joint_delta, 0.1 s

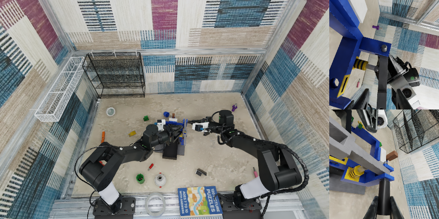R joints 10 88 43 18 -44 -69, 375 -117 164, 50 80 -34, 70 -14 70, 16. L joints -38 96 40 47 25 -95, 323 -34 179, 45 -88 -16, 22 -6 97, 37. Camera -112 48 915, 62 0 -79, -3 -100 -2

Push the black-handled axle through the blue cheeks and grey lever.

R500500500500500500484 L502482481499504504501
